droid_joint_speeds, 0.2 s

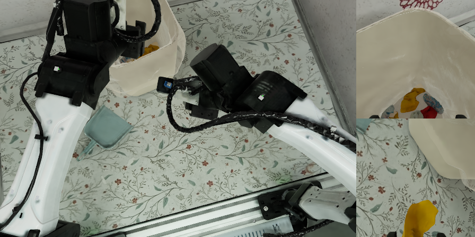R joints 32 97 87 -52 -7 -34, 342 -60 198, 37 36 -86, 89 -41 21, 29. L joints -26 118 118 -37 1 -1, 517 41 273, 71 -37 -60, -45 -89 1, 61. Camera 180 12 741, 20 -6 -98, -24 -97 1

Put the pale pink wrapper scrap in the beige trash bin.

[0.03, -0.06, 0.60, 0.10, 0.06, 0.58, 0.72, 0.03, -0.27, 0.29, -0.96, -0.01, 0.02, 0.33]
